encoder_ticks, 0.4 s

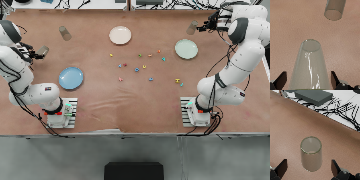R joints -21 26 7 -115 81 145 -124, 677 -613 125, 58 47 -67, 63 -78 0, 89. L joints 10 21 27 -139 -95 140 140, 462 761 48, 59 -26 -77, -39 -92 1, 89. Camera -276 -23 1193, 33 -2 -94, -2 -100 1
1806,2344,2124,739,2971,3698,633,89,2159,2292,2352,472,971,3640,3641,89

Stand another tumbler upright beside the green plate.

1806,2344,2124,739,2971,3698,633,89,2169,2339,2339,494,909,3626,3693,89
